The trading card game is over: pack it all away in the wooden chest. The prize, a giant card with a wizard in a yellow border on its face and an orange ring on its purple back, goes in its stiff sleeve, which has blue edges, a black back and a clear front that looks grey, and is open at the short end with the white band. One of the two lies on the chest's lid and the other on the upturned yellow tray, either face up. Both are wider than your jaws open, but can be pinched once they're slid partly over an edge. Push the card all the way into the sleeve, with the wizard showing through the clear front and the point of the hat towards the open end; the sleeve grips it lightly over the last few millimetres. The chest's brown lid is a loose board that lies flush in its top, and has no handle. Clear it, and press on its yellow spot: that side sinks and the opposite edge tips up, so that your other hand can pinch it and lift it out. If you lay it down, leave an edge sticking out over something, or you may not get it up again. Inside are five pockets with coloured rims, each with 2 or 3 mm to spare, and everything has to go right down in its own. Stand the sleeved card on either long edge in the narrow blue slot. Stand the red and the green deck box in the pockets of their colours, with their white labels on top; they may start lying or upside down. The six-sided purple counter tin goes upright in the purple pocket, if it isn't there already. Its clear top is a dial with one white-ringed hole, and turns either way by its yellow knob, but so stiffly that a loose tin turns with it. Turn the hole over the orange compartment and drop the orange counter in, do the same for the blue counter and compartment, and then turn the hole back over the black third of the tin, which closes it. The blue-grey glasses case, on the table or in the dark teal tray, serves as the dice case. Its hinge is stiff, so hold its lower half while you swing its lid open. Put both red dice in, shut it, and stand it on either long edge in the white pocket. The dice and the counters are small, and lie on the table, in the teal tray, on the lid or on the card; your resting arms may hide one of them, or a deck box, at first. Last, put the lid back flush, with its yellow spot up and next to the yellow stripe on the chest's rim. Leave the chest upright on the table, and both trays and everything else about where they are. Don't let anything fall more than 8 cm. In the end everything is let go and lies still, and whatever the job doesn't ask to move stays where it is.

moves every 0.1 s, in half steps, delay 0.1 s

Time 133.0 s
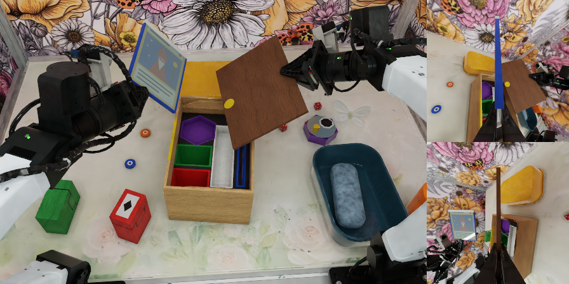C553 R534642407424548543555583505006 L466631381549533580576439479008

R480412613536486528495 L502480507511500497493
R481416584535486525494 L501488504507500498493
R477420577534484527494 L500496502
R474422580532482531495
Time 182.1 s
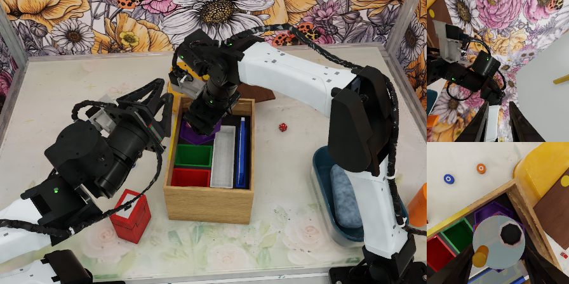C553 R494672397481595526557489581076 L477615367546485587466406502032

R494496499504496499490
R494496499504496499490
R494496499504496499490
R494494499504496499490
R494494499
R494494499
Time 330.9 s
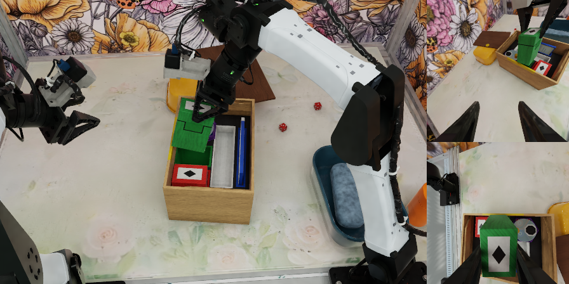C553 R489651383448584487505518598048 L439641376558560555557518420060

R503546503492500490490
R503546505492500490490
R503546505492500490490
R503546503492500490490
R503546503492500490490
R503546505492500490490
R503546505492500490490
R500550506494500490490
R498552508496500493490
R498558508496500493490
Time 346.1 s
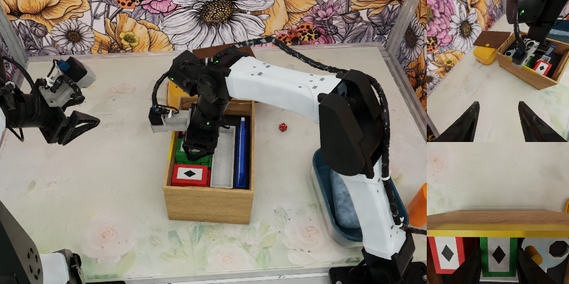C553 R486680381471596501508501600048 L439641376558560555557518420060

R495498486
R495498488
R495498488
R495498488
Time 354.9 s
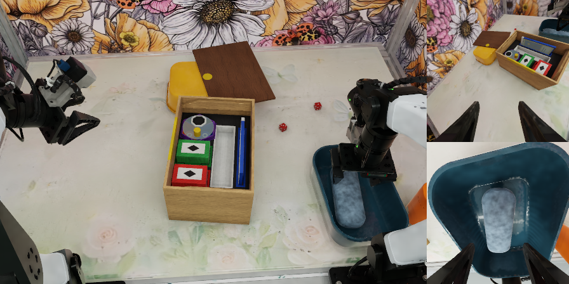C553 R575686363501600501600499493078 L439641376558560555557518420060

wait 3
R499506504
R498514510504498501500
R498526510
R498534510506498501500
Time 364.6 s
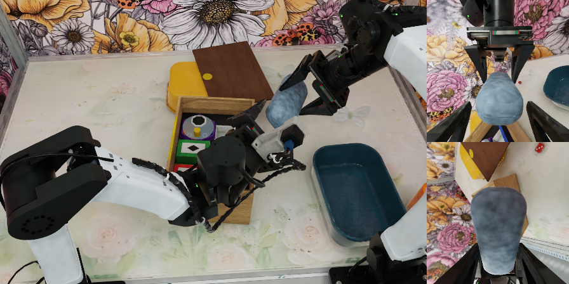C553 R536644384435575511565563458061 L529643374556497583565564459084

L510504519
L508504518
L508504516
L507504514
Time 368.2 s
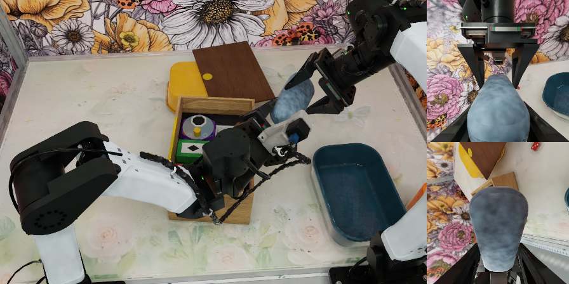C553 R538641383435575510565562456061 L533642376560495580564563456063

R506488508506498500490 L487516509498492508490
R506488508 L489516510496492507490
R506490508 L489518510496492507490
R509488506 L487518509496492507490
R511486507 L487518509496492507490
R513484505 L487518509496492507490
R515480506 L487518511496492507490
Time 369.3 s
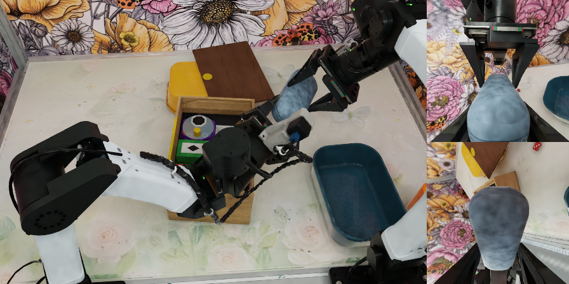C553 R539639382434574510565563457061 L534639376560492579565562456063

R512494509 L483534512495490513490
R512494509 L482534514493490513490
R512494509 L482534514493490513490
R512494509 L482534514493490513490
R512494509 L482534514493490513490
R512494509 L482534514493490513490
R514494510 L482534514493490513490
R516492510 L482534514493490513490
R518488509 L482534514493490513490
R520484509 L482534514493490513490
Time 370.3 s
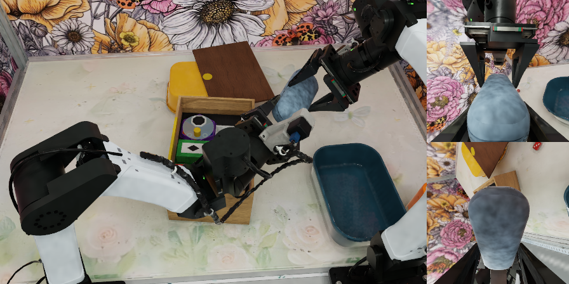C553 R539638382433574509564563457061 L534639376561492579565562456063

R523484508505500497490 L482536514493490513490
R522486510505500495490 L480540516492490515490
R520492509505500495490 L480544516492488515490
R518494511506502493490 L479546517492488517490
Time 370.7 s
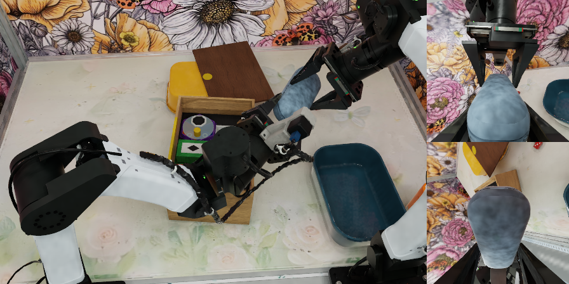C553 R540637382433573509564564457061 L535638375561490578566561456063

R517496513506502493490 L477548517492488517490
R517496513506502493490 L477548517492488517490
R517496513506502493490 L477548517492488517490
R517496513506502493490 L477548517492488517490
R517496513506502493490 L477548517492488517490
R517496513506502493490 L477548517492488517490
R501504515504496507490 L475546518486484505490
R483512518503488521490 L472544520481482493490
R475528518497486528490 L470548519479482486490
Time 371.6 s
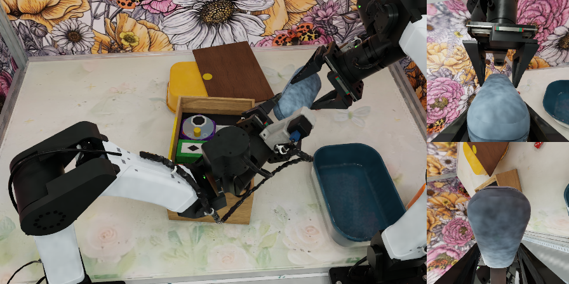C553 R539636382430571508563566459061 L534637376560490579568559456063

R471544518491484529490 L473550516478482482490
R478536513493488521490 L481540512483488485490
R486520507497492520490 L486526507486490480490
R493504502501498519490 L491512504488492474490
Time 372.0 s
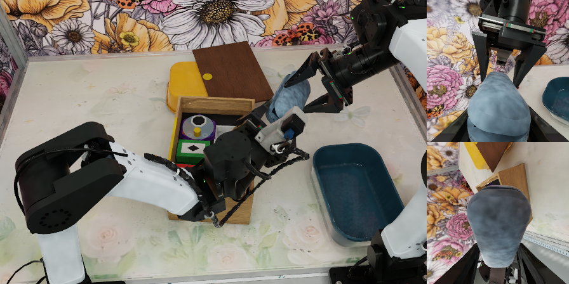C553 R537642384424565503559570460061 L531643378554495584573553456063

R498500500503500519490 L494510500487492468490
R499496498505500520490 L492508498488492466490
R499490496507502522490 L492504498488492464490
R497486497509502523490 L490502500489492462490
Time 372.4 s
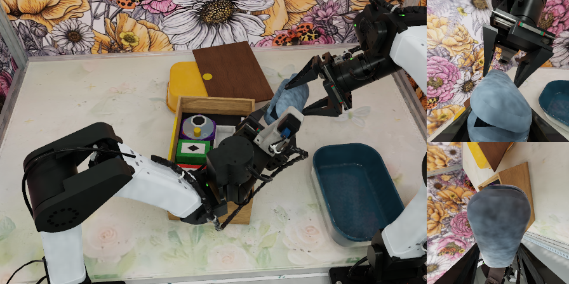C553 R537643384420560504554574460061 L531646378551495586579542455063

R499486498509502523490 L490502500487492462490
R496486499509502523490 L490502500487492462490
R496486499509500523490 L490504500487490462490
R498486500511500523490 L492504500487490462490
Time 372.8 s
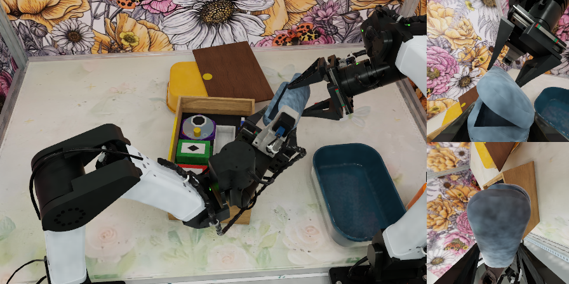C553 R538643384416554508547579461061 L531647377548494587585529455063

R498486500510500525490 L492504500487490462490
R500484500512502526490 L492504500487490462490
R500480500512502526490 L491502502487490462490
R500478502514502526490 L493500502487490460490
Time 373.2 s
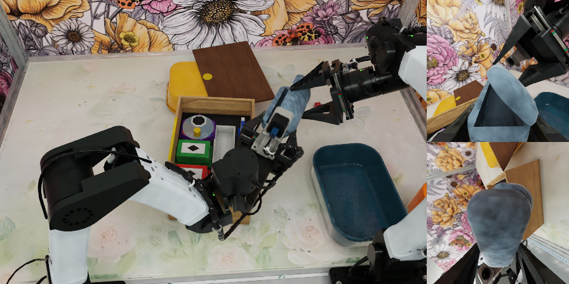C553 R539643383412547510540583462061 L531649376545493589589515456063

R499478504514502526490 L493500504487490460490
R501478504514502526490 L493500504487488462490
R499478504514500526490 L493500504489488462490
R499474506516500527490 L493498504487486462490
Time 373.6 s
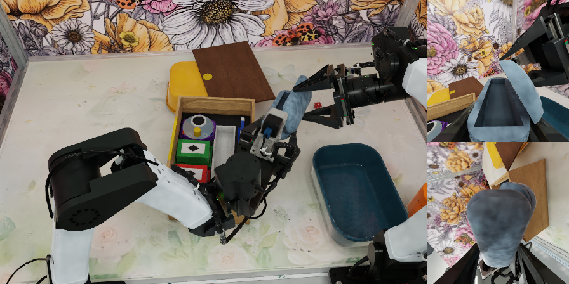C553 R539644383410541513534587463061 L531650376543493590590503457063

R500478502515500524490 L495498503488488464490
R500482500511500521490 L498496501492490467490
R500484498510500517490 L500494502494492474490
R500484500509498515490 L499492504497492479490
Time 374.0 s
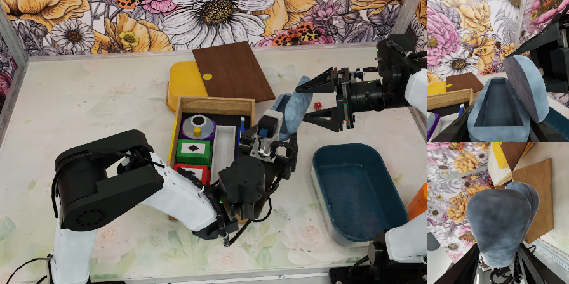C553 R540644383408534517527590465061 L532651376540493592591490460063

R498482501507498512490 L497490503498492483490
R496482501507496512490 L497488505499492485490
R496484501505496512490 L495490503499494487490
R496486499506496510490 L497490503499494487490
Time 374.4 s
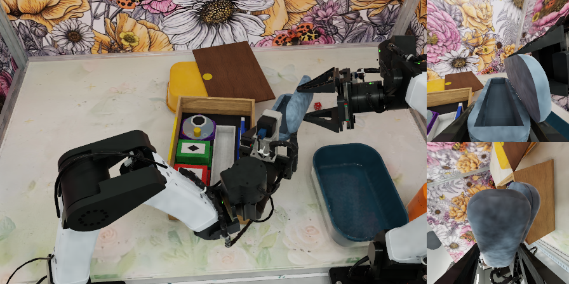C553 R540643383407532517525591467061 L532651376538493592591488461063

R496488499504498509490 L498492501499496489490
R498492500502498507490 L498494501500498492490
R499494498 L500496502
R499496498 L500496502
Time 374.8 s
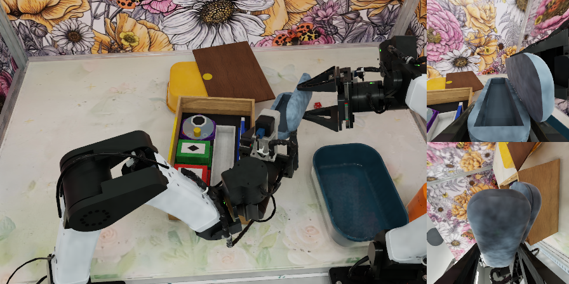C553 R540642383406529518523592469061 L531650376536492593592484463063

R499496498
hold
hold
hold
L500498500500500500515
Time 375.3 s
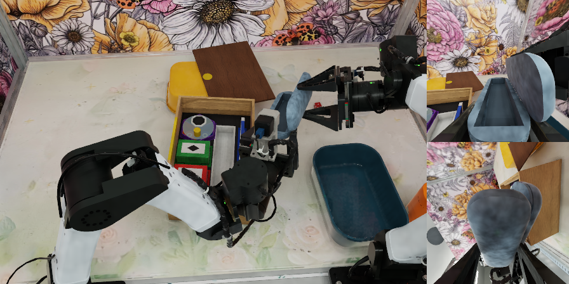C553 R540642383406529518523592469061 L531650376536492593592484463063

L500498500500500500515
L500498500500500500514
R500504500 L510500494501506502500
R502506500 L510500494501506504500
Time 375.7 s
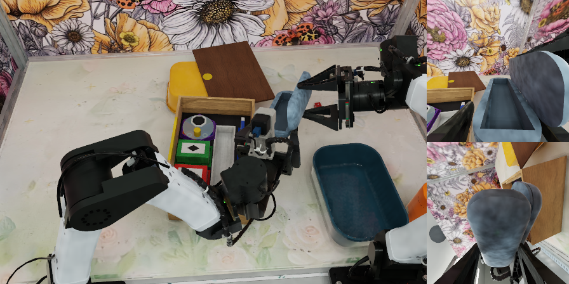C553 R539641383405527517521593470061 L530650377533492594592481466077

R502506500 L510500494501506504500
R501506502 L508500494501504504500
R501506502 L507500496
R501504502 L507500496
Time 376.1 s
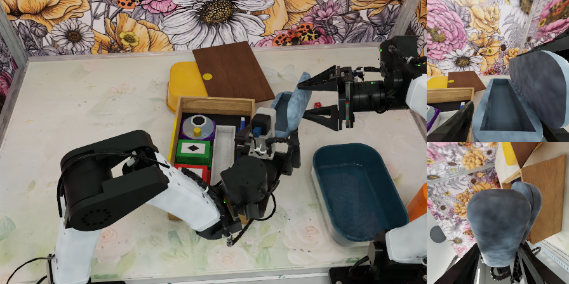C553 R539641382405527516521593469061 L530650377533492594592481466077

R501504504 L507500496
R501504504 L505500495
R501504504 L505500497
R501502504 L505500497
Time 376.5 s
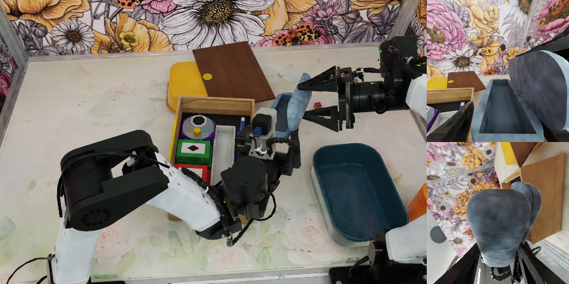C553 R539641382405527516521592468061 L530650377534492594592482465077

R501502504
R501502504
hold
hold
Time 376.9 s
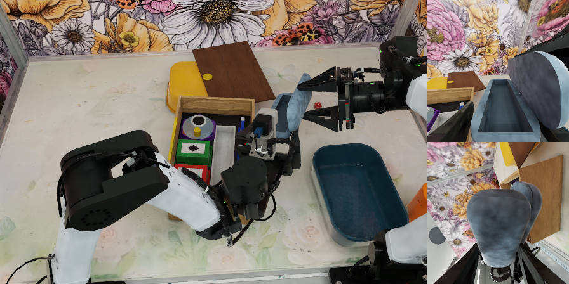C553 R540642382406528517522592468061 L531650377534492594592483465077

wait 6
R502502507
R505504512502498500490
R513508530
R522514543
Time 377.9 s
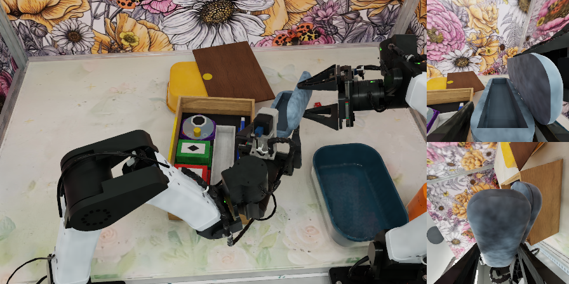C553 R540642384406529517523593470061 L531650377535492593592483465077

R529516557501500502490
R531516559
R537520557507504504490
R546522555511508507490
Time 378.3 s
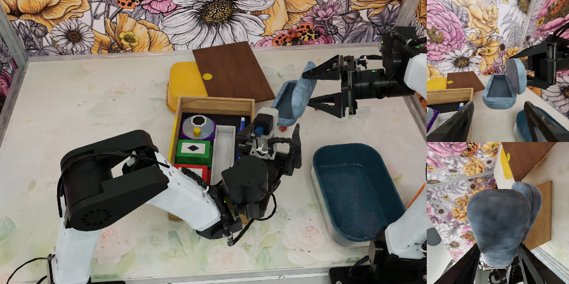C553 R546645397407530519524593473061 L531650377535492593592483465077

R545522544513510507490
R551526544515512508490
R554532540517514508490
R560540540517516508490
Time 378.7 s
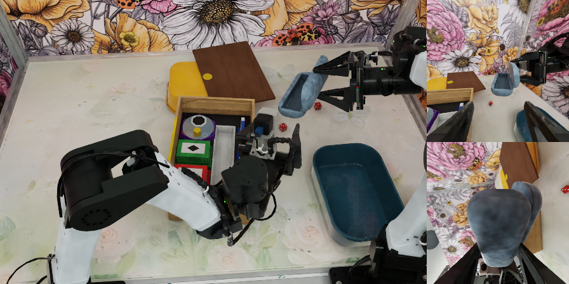C553 R555649405409529530524595479061 L531650377535492593592483465077

R542536523510510511490
R543536519510510511490
R548538516510510511490
R560548517510514511490
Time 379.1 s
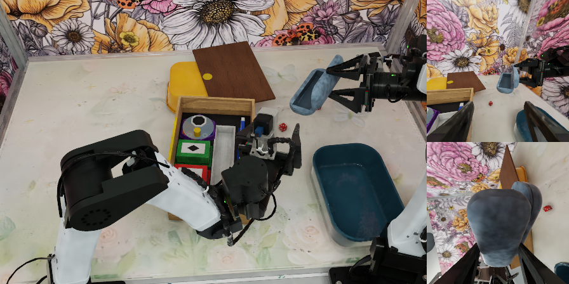C553 R562654410412527539523596484061 L531650377535492594592483465077

R545538511506510510490
R542540506508510508490
R544542505512510509490
R559554504513512507490
